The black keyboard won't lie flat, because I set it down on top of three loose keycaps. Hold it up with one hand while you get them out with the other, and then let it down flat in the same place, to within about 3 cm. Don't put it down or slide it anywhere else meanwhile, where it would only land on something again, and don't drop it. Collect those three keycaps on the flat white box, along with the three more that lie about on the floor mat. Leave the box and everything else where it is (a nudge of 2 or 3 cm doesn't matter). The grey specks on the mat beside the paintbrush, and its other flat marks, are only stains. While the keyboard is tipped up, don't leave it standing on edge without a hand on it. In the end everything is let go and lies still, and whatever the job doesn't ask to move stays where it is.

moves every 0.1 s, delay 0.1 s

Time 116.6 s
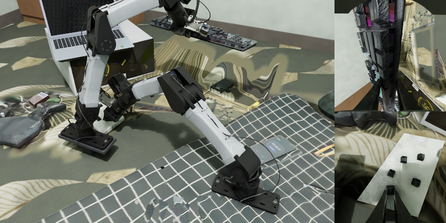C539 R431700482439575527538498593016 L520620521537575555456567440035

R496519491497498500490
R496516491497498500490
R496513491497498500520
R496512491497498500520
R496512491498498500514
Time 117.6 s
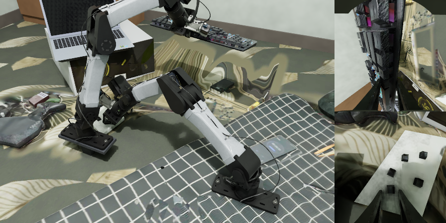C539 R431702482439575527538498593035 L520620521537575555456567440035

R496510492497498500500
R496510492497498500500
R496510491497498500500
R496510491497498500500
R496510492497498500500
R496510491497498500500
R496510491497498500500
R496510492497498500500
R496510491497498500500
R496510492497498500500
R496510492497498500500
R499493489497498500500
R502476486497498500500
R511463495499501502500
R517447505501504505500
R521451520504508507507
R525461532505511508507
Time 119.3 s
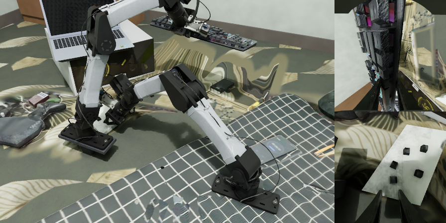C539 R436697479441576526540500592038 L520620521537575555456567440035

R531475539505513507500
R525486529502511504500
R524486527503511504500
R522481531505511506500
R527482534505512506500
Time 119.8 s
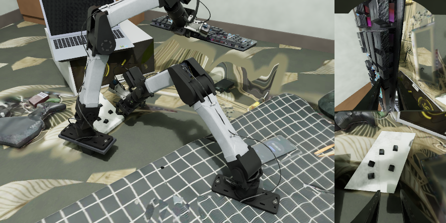C539 R446696491442573537552499585042 L520620521537575555456567440035

R523480530504510505500
R525479531504511505508
R524479532505512505508
R527480535505513505500
R523481529505511505500
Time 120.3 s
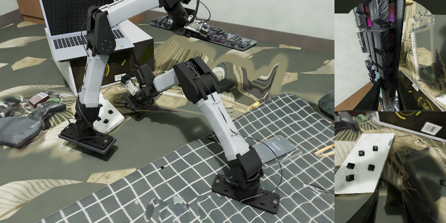C539 R456695503445569547564499577049 L520620521537575555456567440035

R525484530505511505505
R526487531504512504505
R530488534504513504500
R524489529504511504500
R524492532504512505505
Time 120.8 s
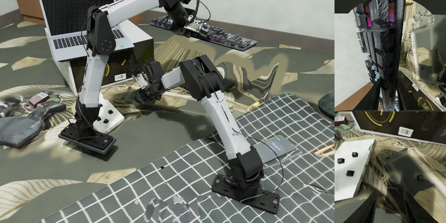C539 R467693514450565558575498567054 L520620521537575555456567440035

R524496533504513505505
R524499534504514505500
R521502529503513503500
R516506526502510502500
R510506524503506502500
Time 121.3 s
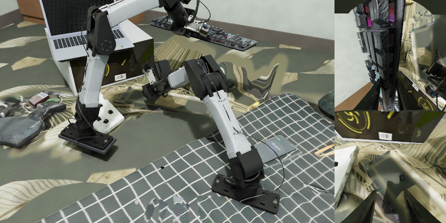C539 R475693523457562566583499555058 L520620521537575555456567440035

R508506523503504503500
R508506521502504502500
R507504518502503502500
R505502516502503502500
R504502515502502502500
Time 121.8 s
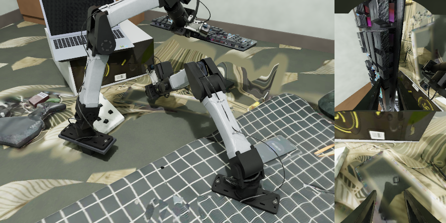C539 R477697528459561568585499552058 L520620521537575555456567440035

R504503515502502502500
R505504515502502502500
R505503514502502502500
R503500512502502502500
R501498510502501502500
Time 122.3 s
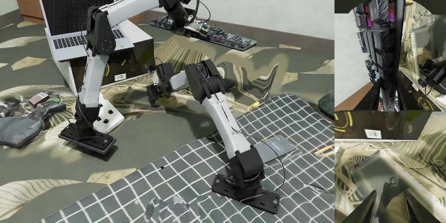C539 R479699530460561569586499551058 L520620521537575555456567440035

R500496509502501502500
R500496509502501502500
R500497509
R500497509
R501498508
R501499507
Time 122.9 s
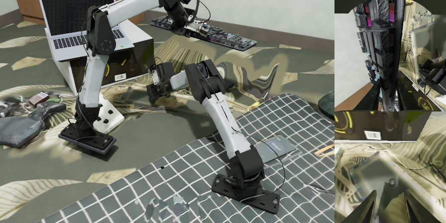C539 R478698531459560569586500551058 L520620521537575555456567440035

R501500507
R501500507
R501500507
R501500507
R501500507
R501499506
R501498505
R500497503
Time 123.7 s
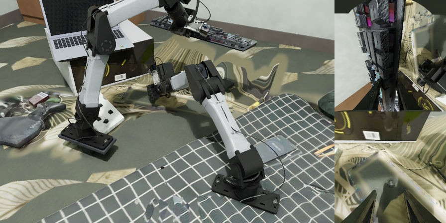C539 R479699532460559570586500550058 L520620521537575555456567440035

R499497502
R499498502
R499498502
R498498502
R499498501
R499498501
hold
hold
hold
R499499501
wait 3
R497506505
R494512510
R493518510
R495520506
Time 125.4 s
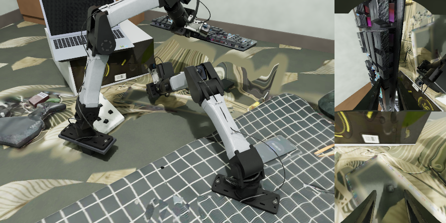C539 R478699535459557571587500550058 L520620521537575555456567440035

R497516502
R497511502
R496508502
R496508502
R497511500
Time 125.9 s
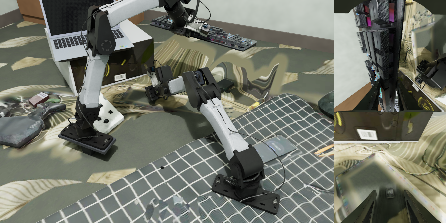C539 R476704538459557571587500550058 L520620521537575555456567440035

R498513499
R498513499
R498510499
R498506498
R498503498
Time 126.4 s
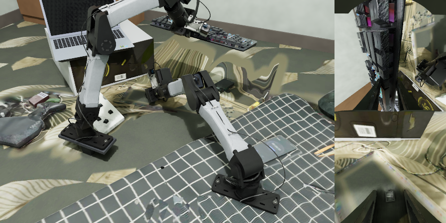C539 R476708539459557571587500550058 L520620521537575555456567440035

R499504497
R499504497
R499504497
R499504496
R499504497
R499504497
R499504497
R499504497
R499504497
R499503497
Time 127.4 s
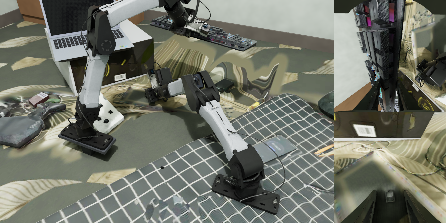C539 R476708539459558571587500550058 L520620521537575555456567440035

R499503497
R499503497
R499503497
R499503497
R499503497499500499460
R499503497499500499460
R499503498499500499471
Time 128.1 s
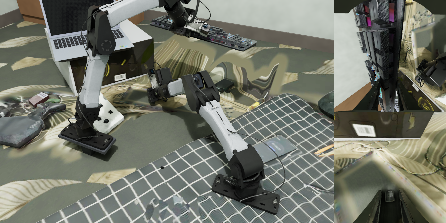C539 R476708539459558571587500550019 L520620521537575555456567440035

R500503498500500499489
R501503499500500499492
R501503499500500499492
R501503499500500499492
R501503498
R500503498
R501503498
R501503499
R501503499
R501503499
R501503499
R501503499
R501503498
R501503499
R501503499
R501503499
R501503499
R504484493
R507466486
R503451476499499499490
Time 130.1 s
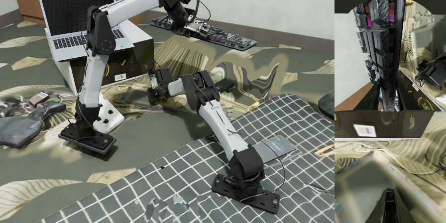C539 R477708537460559570587500550017 L520620521537575555456567440035

R496436472501498500490
R481435472504495502490
R467440471506491503490
R460453469505489503490
R468466475504491502490
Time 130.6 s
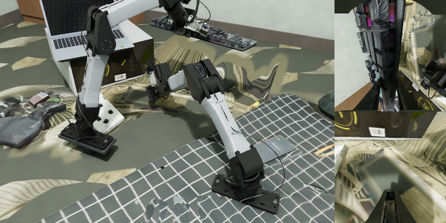C539 R473698524457562566584500554017 L520620521537575555456567440035

R471470475504491502490
R469467474505491503490
R464462471505489504490
R466459477506490504490
R465459476506490504490
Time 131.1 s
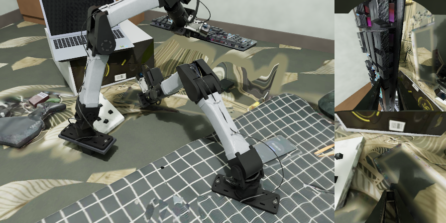C539 R464700514453564561579500561017 L520620521537575555456567440035

R465461473505490504490
R463463469504489504490
R468463475505490505490
R467463474505489505490
R466464472504489505490
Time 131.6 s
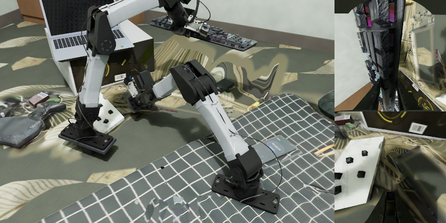C539 R453699503447564556572499569017 L520620521537575555456567440035

R462464468504488505490
R467464472504489505490
R469471474504490505490
R473477478504491505490
R475481480503492505490
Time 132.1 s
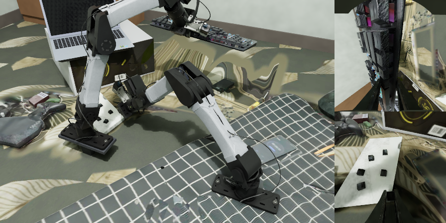C539 R443698493441563551565499576017 L520620521537575555456567440035

R481490484503493504490
R487497488502495503490
R493504492501496502490
R496509492500497501490
R497511491499497500490
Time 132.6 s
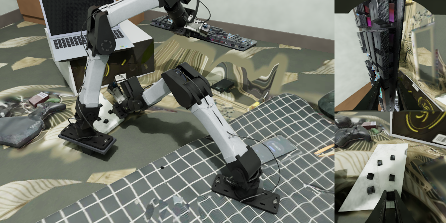C539 R439697492437559551563499578017 L520620521537575555456567440035

R498512491498497499490
R497510492499497500490
R496509492499497500490
R496510492499497500490
R496510492499497500490
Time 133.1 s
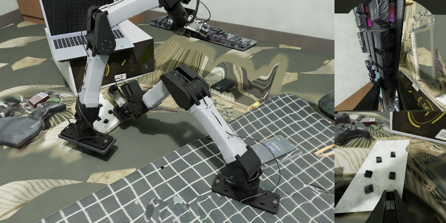C539 R439701491438560551563499578017 L520620521537575555456567440035

R496506493500497501490
R495502493500497501490
R496500493500497501490
R496500493499497500490
R496501492499497500490
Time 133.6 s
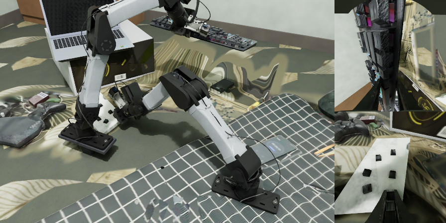C539 R439703491438560551562499578017 L520620521537575555456567440035

R496501492499497500490
R496500493499497500490
R496500493499497500490
R496500493499497500490
R496500493499497500490
R496501493499497500490
R496500493499497501490
R496500494
R497500494
R498500495
R498500495
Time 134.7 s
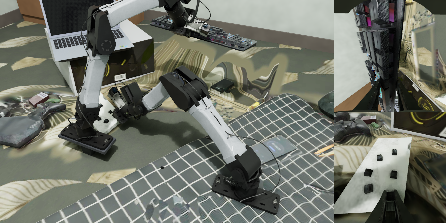C539 R439703491437560550562500579017 L520620521537575555456567440035

R498500495
R498500495
R498500495
R498499496
R498498498
R498498498
R498498498
R498498498
R498498498
R498498499
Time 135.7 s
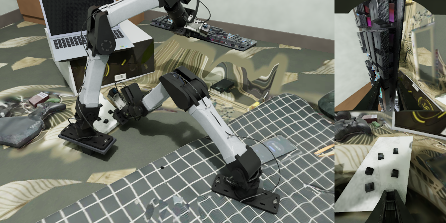C539 R438703490436560549561500579017 L520620521537575555456567440035

R499498499
R499498500
R500498500
R500498501
R500498501
R500498501
R500498501
R500498501
R500498501
R500498501501500500520
R500498501501500500520
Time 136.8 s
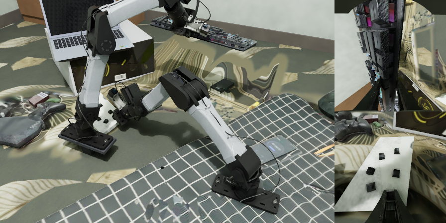C539 R438703489436560548560500580022 L520620521537575555456567440035

R500498500501500500513
R501498501
R501498502
R501498502
R501483502
R501468502
R501465502
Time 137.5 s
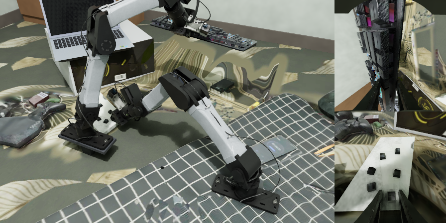C539 R439703488437561547560500580036 L520620521537575555456567440035

R505453500501501501500
R510443499502502502500
R509443500503502503500
R517449498504503504500
R529462492502503502500
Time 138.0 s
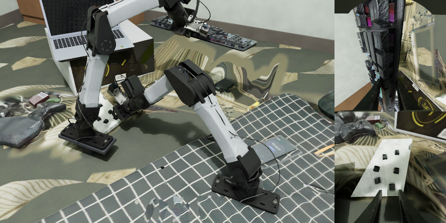C539 R442692485438563546560500580036 L520620521537575555456567440035

R538472488500504500500
R539471489501505501500
R540467493502505502500
R541466495503506502500
R541468494503506501508 L494509495499500501490
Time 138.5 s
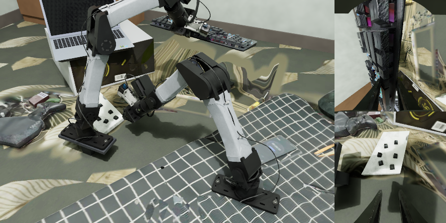C539 R457689474441568544562501579036 L520620521537575555456567440035

R541470493502505501508 L489518490497500502490
R542472493502505501500 L482526485496500504490
R543473492502505500505 L479526483496500504490
R543476490501505500505 L480520483497500502490
R542476489501505500500 L481516483497500500490
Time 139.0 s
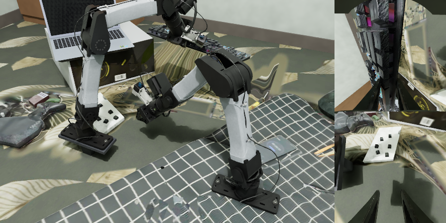C539 R471684468444569546565501576047 L515631518532579552452561437035

R542477489501505500500 L480517483497500500490
R542477489501505499500 L481521484496500500490
R542477489501504499500 L481525485495500502490
R541477489501504499508 L481529486495500502490
R541478489501504500508 L480531489495500502490
